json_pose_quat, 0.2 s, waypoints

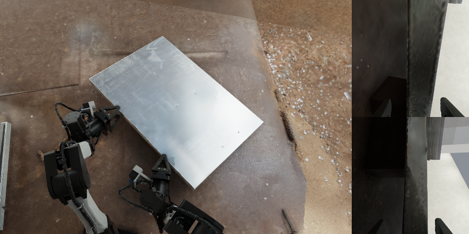R 302 105 78, 99 10 -12, 13 -4 99, 54. L 453 334 81, 84 -48 -26, 23 -11 97, 54. Camera 53 1 1081, 39 9 -91, 22 -98 0
{"right": {"position": [0.302, 0.105, 0.078], "rotation": [0.429, 0.519, 0.541, 0.503], "gripper": 0.054}, "left": {"position": [0.453, 0.334, 0.081], "rotation": [0.531, 0.682, 0.404, 0.298], "gripper": 0.054}}

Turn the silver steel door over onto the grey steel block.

{"right": {"position": [0.319, 0.114, 0.083], "rotation": [0.416, 0.517, 0.541, 0.516], "gripper": 0.055}, "left": {"position": [0.469, 0.337, 0.081], "rotation": [0.521, 0.682, 0.407, 0.313]}}
